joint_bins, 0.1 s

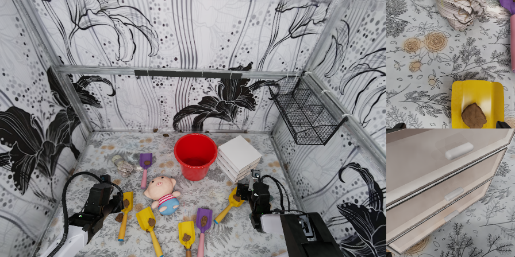R joints 2 88 17 43 9 3, 357 -318 70, 87 -12 -48, -12 -99 4, 93. L joints -9 59 28 -18 -9 -15, 284 290 102, 66 7 -75, 13 -99 2, 68. Camera -59 -12 893, 68 -4 -73, -3 -100 3

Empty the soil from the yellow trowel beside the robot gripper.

128 128 128 128 128 128 255 121 123 137 103 128 121 168
